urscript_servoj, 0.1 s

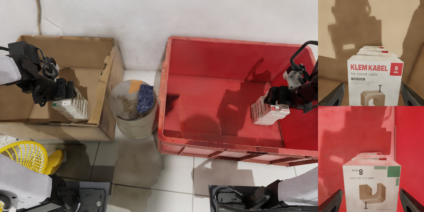R joints -29 113 65 -29 -4 -21, 345 -438 150, 24 -4 -97, -14 -99 0, 85. L joints 19 105 58 -29 2 7, 342 374 167, 24 5 -97, 21 -98 0, 85. Camera 46 6 730, 43 1 -90, 3 -100 0
servoj([-0.5137, 1.9804, 1.1391, -0.5080, -0.0777, -0.3604]) # right
rq_move(20) # right
servoj([0.3352, 1.8411, 1.0197, -0.5096, 0.0386, 0.1208]) # left
rq_move(20) # left

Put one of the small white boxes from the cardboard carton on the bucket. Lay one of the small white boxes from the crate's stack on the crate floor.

rq_move(31) # right
servoj([0.3346, 1.8408, 1.0189, -0.5096, 0.0444, 0.1319]) # left
rq_move(29) # left
